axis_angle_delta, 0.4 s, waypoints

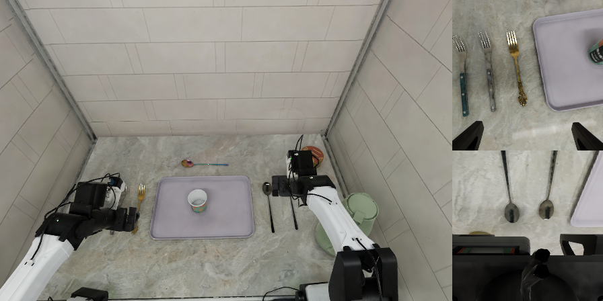R 355 -290 149, 55 0 -83, 1 100 0, 92. L 254 260 163, 54 -10 -83, -17 -98 0, 92. Camera -110 -64 889, 65 -1 -76, -2 -100 0

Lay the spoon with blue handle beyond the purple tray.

done
